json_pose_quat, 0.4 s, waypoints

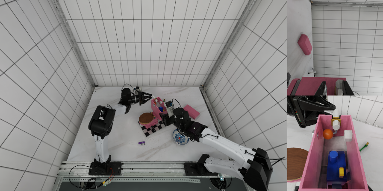R 293 -80 215, 77 42 -49, 48 -88 0, 63. L 435 13 214, 24 -97 -2, 3 -1 100, 23. Camera -119 57 882, 64 1 -76, 0 -100 0
{"right": {"position": [0.293, -0.080, 0.215], "rotation": [0.126, -0.836, -0.213, -0.490], "gripper": 0.063}, "left": {"position": [0.435, 0.013, 0.214], "rotation": [0.696, 0.707, 0.098, 0.076], "gripper": 0.023}}

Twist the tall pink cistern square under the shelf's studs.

{"right": {"position": [0.296, -0.081, 0.245], "rotation": [0.138, -0.821, -0.195, -0.519], "gripper": 0.039}, "left": {"position": [0.436, 0.013, 0.222], "rotation": [0.702, 0.701, 0.091, 0.087], "gripper": 0.022}}
